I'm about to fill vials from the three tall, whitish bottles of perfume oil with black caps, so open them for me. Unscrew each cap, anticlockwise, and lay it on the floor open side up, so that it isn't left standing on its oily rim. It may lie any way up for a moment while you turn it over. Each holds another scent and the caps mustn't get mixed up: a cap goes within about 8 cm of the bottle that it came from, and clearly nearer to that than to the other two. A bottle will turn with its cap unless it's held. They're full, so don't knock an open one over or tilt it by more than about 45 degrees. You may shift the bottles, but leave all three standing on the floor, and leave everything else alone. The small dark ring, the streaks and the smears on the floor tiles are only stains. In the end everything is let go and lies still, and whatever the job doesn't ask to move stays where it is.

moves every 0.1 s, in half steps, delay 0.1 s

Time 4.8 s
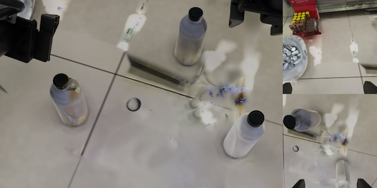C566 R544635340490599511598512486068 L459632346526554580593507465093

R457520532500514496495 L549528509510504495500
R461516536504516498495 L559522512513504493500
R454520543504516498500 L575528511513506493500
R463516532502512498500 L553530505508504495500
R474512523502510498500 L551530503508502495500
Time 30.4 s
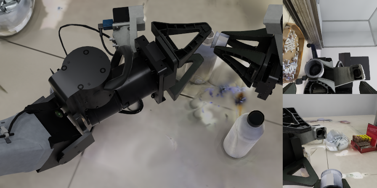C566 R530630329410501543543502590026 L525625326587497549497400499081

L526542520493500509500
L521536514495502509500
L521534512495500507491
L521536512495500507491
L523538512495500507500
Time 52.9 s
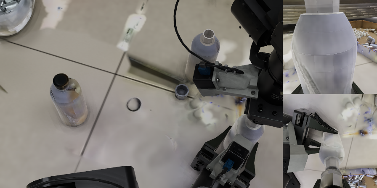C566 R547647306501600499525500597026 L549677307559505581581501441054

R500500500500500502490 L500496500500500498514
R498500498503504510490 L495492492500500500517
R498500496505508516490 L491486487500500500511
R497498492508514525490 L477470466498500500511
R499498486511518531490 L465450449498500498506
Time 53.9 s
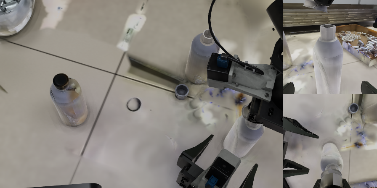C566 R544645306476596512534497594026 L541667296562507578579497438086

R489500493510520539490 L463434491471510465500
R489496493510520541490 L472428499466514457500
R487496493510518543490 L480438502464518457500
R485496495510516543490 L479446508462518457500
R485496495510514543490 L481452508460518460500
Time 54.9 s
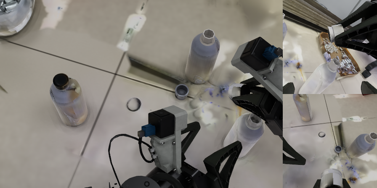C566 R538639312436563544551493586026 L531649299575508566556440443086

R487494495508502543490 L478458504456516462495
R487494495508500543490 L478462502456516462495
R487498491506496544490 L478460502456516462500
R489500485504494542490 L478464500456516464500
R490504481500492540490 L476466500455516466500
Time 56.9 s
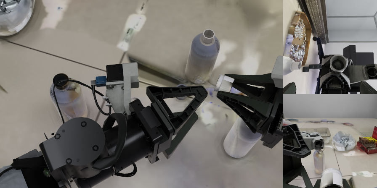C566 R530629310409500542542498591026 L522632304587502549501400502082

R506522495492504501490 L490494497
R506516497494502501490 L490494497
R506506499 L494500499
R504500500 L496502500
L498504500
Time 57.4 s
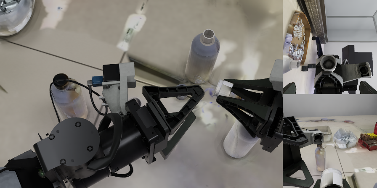C566 R530631309409501542542502591026 L521631304587502549501400502082

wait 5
L504498504
L511498505
L523496512
L536494519
L544494524502500500495
L544490524502500500495
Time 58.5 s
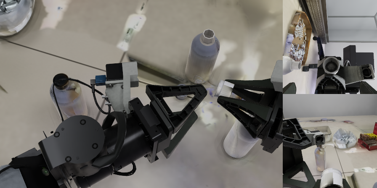C566 R530631309409501542542501591026 L523632305587503549502400503081

L540490522
L532490519
L530492517502500498491
L530494515502500498491
L532492517
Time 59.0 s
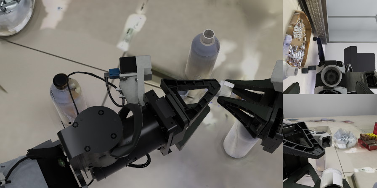C566 R530631309409501542542501591026 L527632307587503549502400503071

L528490515
L525488514504500498495
L523488514502500498495
L521490512
L519492510
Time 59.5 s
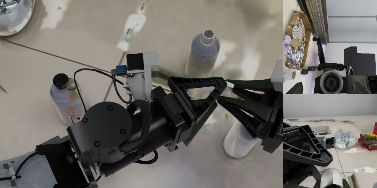C566 R530631309409501542542501591026 L530631308587503549502400503064

L517496510
L517494510
L517494510
L511496507
L506500503
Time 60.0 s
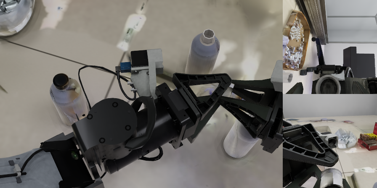C566 R530631309409501542542501591026 L531631309587502549501400503064

hold
hold
hold
L500498500502500500460
L500498500502500500460
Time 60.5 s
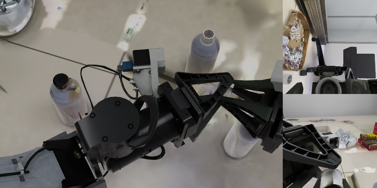C566 R530631309409501542542501591026 L532631310587503549501400503054

L500498500502500500460
L500498500502500500473
L500498500502500500474
L500498500502500500474
L500498500502500500474
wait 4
R500500500500500500522
R500500500500500500522
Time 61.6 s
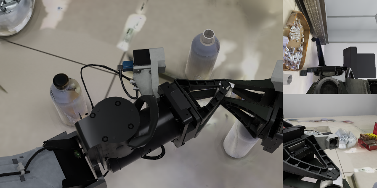C566 R530631309410501543543501590027 L532631310587502549502400502026

R500500500500500500517
hold
R512500495 L496502500
R521500492 L492502503
R534496481500498500507 L488516499503502506490
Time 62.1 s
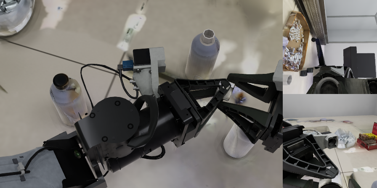C566 R532631309410501544544501590046 L532631310587502549501400501026

R539490470500492500507 L485528493507506511490
R541484464502490500509 L488550481514510523490
R539480462502488500506 L491572471521512532490
R529482465502490500500 L495582464526512540490
R523482472502490500500 L498588462530514543490
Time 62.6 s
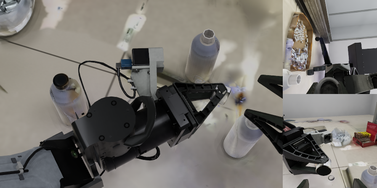C566 R542629306411501546546503589058 L531634309588505546509401492026

R510484479504492500500 L500592462532514545490
R503486486504492500500 L502596458533516547490
R499488490502494500500 L500592460533518549490
R500490496 L498588462535518547490
R500490496 L497582464536518545490
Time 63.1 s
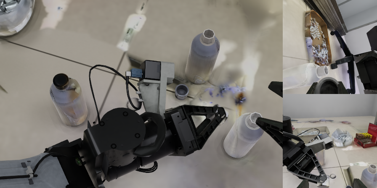C566 R544628303410500544544501590058 L532646305589517542531410470026

R500490498 L497584464537520547490
R500490498 L493582467535520547490
R500490500 L493576469534520545490
R500490502 L493570471536522543490
R500490502 L493568473536522543490
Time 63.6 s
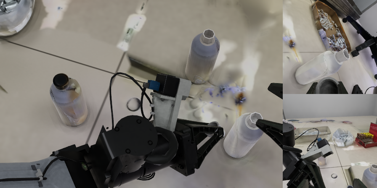C566 R544628302410500543543502590058 L532656302587530538548429447026

R500492502 L494564474536524543490
L496558476538524541490
L498550480538524539490
L500544482538526539490
L503540486538526537490
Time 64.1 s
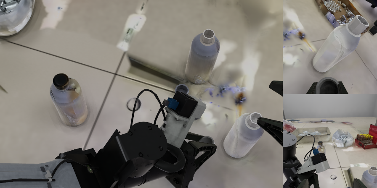C566 R544627302410500543543500590058 L531668299582545534554457428026

L503536490537526535490
L503542492537526535490
L503546494535526535490
L508552495531524531490
L510550497524518524490
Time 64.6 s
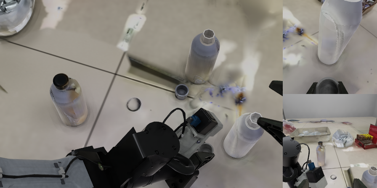C566 R544627302410500543543500590058 L531675299577555532547485413026

L508544497518514518490
L508536497511508513490
L510526499509504507490
L510522499506502503490
L508522497
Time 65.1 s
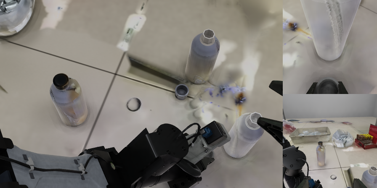C566 R544627302410500543543500590058 L533683299575559531540497409026

L506520495
L506514495
L506514495
L506516495
L506516495
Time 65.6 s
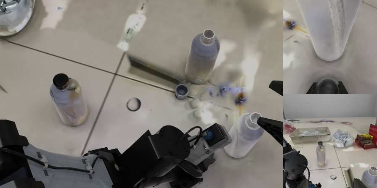C566 R544627302410500543543500590058 L534686300575559531540498408026

L501512494
L501506494
L501504494
L501504494
L501504494
L502504496
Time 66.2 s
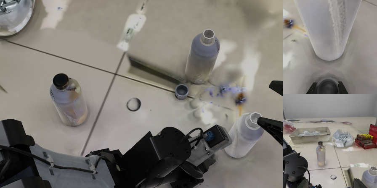C566 R544627302410500543543500590058 L534687300574559531540498408026

L500504498
hold
hold
hold
hold
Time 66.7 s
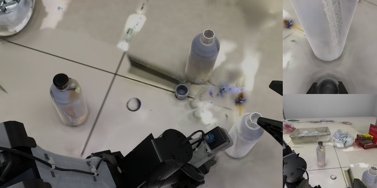C566 R544627302410500543543500590058 L534687299574559532540499408026

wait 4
L500506498
L500510498
L498514498
L496518498
L496522498
L494526497
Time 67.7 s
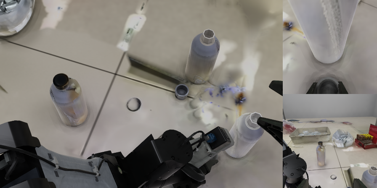C566 R544627302410500543543500590058 L535687300575557532540499408026

L500500500500500500490
L500500500
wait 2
L498500500500500500521
L498500500500500500521
L498500500500500500517
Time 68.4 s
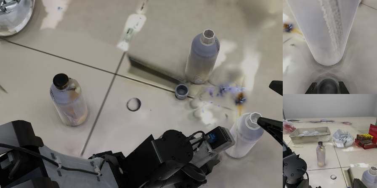C566 R544627302410500543543500590058 L536687300576557533540499408037

hold
L492490497
L487484495
L472462499498502502500
L456436502498504502500
R496502502 L449414515500508502505
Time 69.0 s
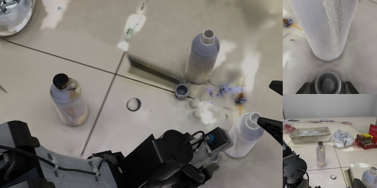C566 R544627302410500543543500590058 L533688299573560531540499408046

R492504505 L451404533502510500505
R491504507 L459418534502512500500
R479508512504504498500 L467420535502516502500
R470510519506508497500 L472412541504518502500
R468514523506510495500 L476400546506520497500
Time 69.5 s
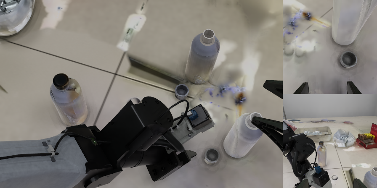C566 R541627303409500542542501591058 L522679305566570526538498408050

R461522530503514494506 L474394547510520497500
R453528533503518494506 L468398543510522499500
R455526532503520492500 L468406539512522499500
R457530532503524492500 L463406538514524501505
R455532532503526490500 L457406534515526505505
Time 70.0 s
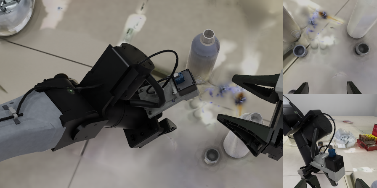C566 R530630306410503544544497590064 L512668314561577520532499405051

R459530530503526490500 L459408532514524503500
R458530528503528488506 L457408534518528504500
R454528526505528487506 L448412529517530510500
R462518524507526489500 L456420526519528506500
R458516524507530489500 L452424527519530510500
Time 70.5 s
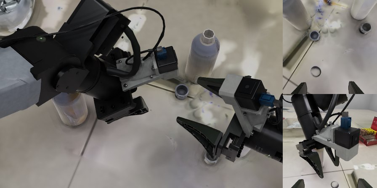C566 R517638308414511551550493586069 L500657319551585513520503402055

R448510521509532489500 L440434520516534519500
R462504520507528493500 L458444520517528510500
R464506521505534493506 L458458524517530514500
R453506516505536493506 L445472513512534525500
R463504512504530496500 L458478518512526519500
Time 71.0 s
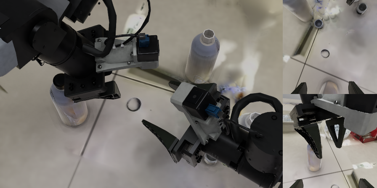C566 R505642309422516560559486580074 L489648321541591508503508400055

R465506513504536498500 L460478522514528519500
R457504510504540500500 L453482514508530523500
R461504508502532502500 L459484516508526519500
R465510509501538506508 L461486518510528519500
R458512506499542510508 L457486512506530522500
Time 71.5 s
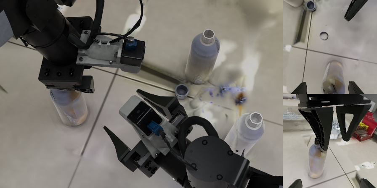C566 R493645308432517572569481570077 L481645322527596504485509402055

R458514502499538508500 L461488514506528520500
R464524501497542512500 L461488516506528520505
R466522503498544518500 L461490514504528520505
R466528499498540518500 L463490512504528520500
R478530502496536518507 L467492513504524518500
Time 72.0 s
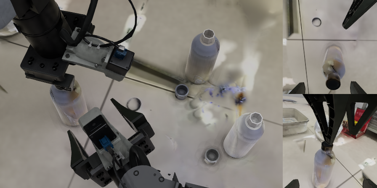C566 R480650306447514584582484555082 L474643323513599501467505406059

R488524503498532518507 L471492511503522514500
R492520501498528518500 L475494510501518512500
R494518499497522514500 L479494510501516508500
R496516498497518512500 L483496510501512506500
R498510498499514512500 L485496507500510504500
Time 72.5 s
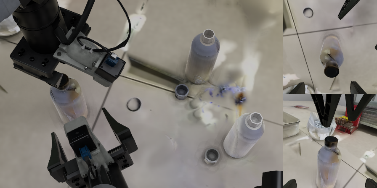C566 R475656306460512591591490541089 L470642323503600500455501411059

R498512496499512510500 L484494505500508504500
R496514496499510510500 L486494505500508504500
R493516495499510510500 L486494505500506504500
R495516494499510508500 L487496507500506504500
R499510494499508506500 L488496505
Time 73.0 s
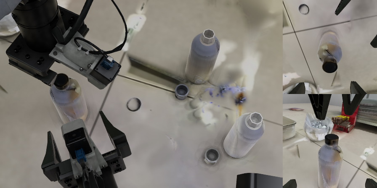C566 R473658307465510593593495536089 L468642324499600500451499413059

R502504496499506506500 L492498505
R504504496501504506500 L492496505
R504506496 L494496505
R504508496 L494498505
R503508494 L496498502
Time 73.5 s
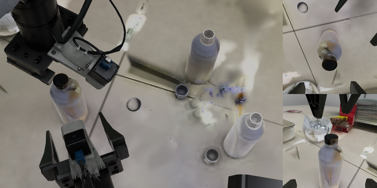C566 R473658307467509594594497533089 L467641324498600500450499414059

R502506496
R502506496
R504504500
hold
hold
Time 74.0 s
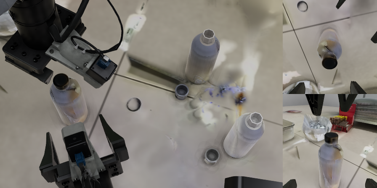C566 R473658306468509594594498533089 L467641324498600500449499414059

R502504500
R502504500
R502504500
R502504500
R502504500
R502504500
hold
R502504500
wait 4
R497506506 L500504500500504500500
R491512515502498500500 L498506500498510500500
R487530531504496502500 L498514498498520500500
R480542542508496501500 L500522498498530500500
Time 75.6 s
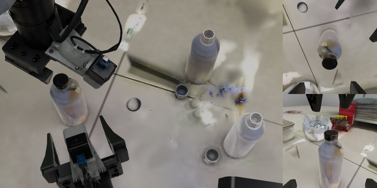C566 R473660306467508594594499533089 L467641324499600500448499415059

R479556556508498497500 L499532494498538502500
R475552555508498495500 L499536492498542502500
R476528542508496499500 L497528490498536500500
R474512541506496499500 L499524490500532500500
R474506541 L499522490502530500500
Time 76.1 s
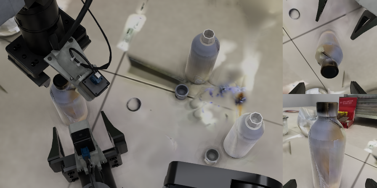C566 R472674314468505595595498532089 L467647325498600498432497427059

R474502543 L499520490502528500500
R479500536504500502500 L497512488502524498500
R479494532 L499508488502520498493
R481490528 L499508488504518498493
R483488530 L499508490504516498500
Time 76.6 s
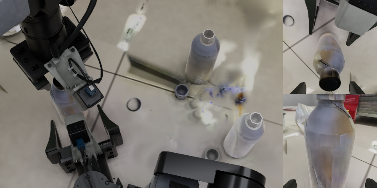C566 R469677319468505595595497532089 L467652325498600497422496437055

R483490530 L497508488504516498500
R485490528 L497506488504512498500
R484490526 L497506488502512498495
R484490526 L499506490502510498495
R486488521 L499502490504508500500
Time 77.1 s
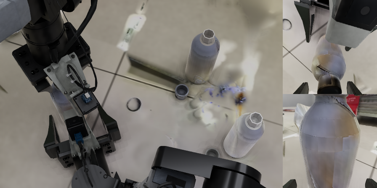C566 R468678322468504595595497532089 L467654324498600497418497442049

R488488519 L497500490504506500500
R490488517 L497498490
R489486515 L497496490
R489488515 L497494490
R489488515 L499494492
